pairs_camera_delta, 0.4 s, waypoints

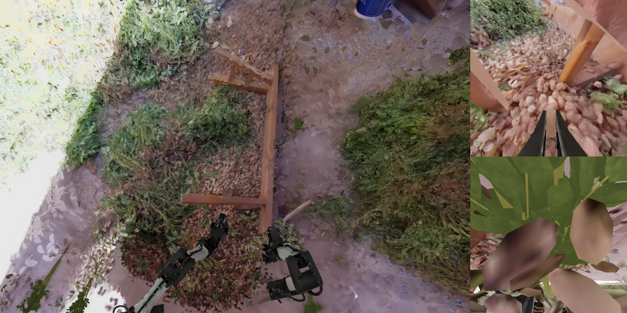R 143 532 1344, -42 46 78, 15 88 -44, 30. L -64 356 1454, 28 -58 77, 95 28 -13, 13. Camera 1520, 0 -45 -89

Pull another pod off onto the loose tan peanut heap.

R: rotation rx=+0.0 ry=+0.1 rz=+0.0 grip=-30 | L: position x=-2 y=+3 z=-1 rotation rx=-0.6 ry=-0.2 rz=+0.3 grip=+19
